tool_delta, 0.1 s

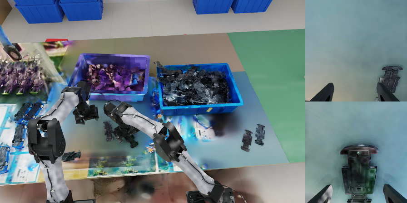R -134 912 402, 1 100 -1, 83 -1 56, 77. L -341 877 477, 1 100 1, 96 -1 29, 67. Camera 932, -1 83 56, 100 1 0

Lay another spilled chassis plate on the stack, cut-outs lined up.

R498501457503509500501 L500500500500500500499
